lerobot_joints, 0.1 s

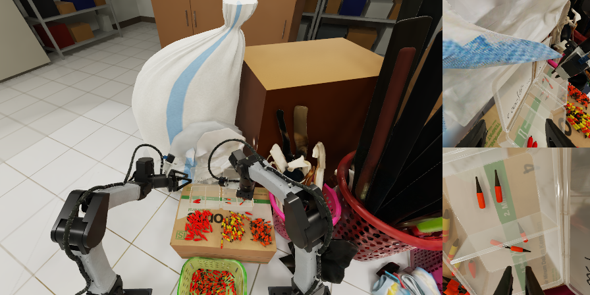R joints 26 111 90 -63 4 -47, 355 -148 50, 12 -2 -99, 95 -29 12, 15. L joints -8 108 60 15 59 1, 417 104 93, 30 -91 -29, -79 -40 46, 59. Camera -91 -52 800, 70 0 -71, -1 -100 -2
{"right_j1.pos": 26.4, "right_j2.pos": 111.3, "right_j3.pos": 90.5, "right_j4.pos": -63.3, "right_j5.pos": 4.0, "right_j6.pos": -47.1, "right_grip.pos": 16, "left_j1.pos": -8.4, "left_j2.pos": 108.0, "left_j3.pos": 59.7, "left_j4.pos": 14.6, "left_j5.pos": 59.0, "left_j6.pos": 0.9, "left_grip.pos": 64}

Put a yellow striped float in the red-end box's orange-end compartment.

{"right_j1.pos": 28.9, "right_j2.pos": 101.8, "right_j3.pos": 87.9, "right_j4.pos": -74.5, "right_j5.pos": 1.3, "right_j6.pos": -25.6, "right_grip.pos": 16, "left_j1.pos": -8.4, "left_j2.pos": 108.0, "left_j3.pos": 59.7, "left_j4.pos": 14.6, "left_j5.pos": 59.0, "left_j6.pos": 0.9, "left_grip.pos": 64}
